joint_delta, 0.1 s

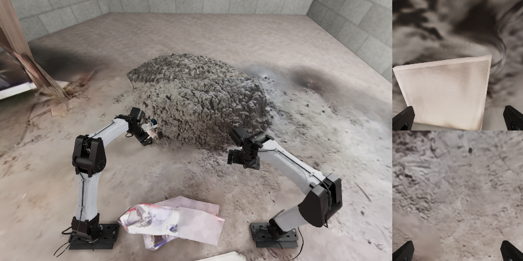R joints 30 90 77 -72 7 43, 266 -268 153, 15 -5 -99, -23 -97 2, 94. L joints -14 133 110 -49 5 35, 504 258 40, 27 -16 -95, -75 -65 -11, 93. Camera -94 -36 872, 62 -2 -79, -1 -100 1

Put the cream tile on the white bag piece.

R500500500500500500499 L496497490545483480501
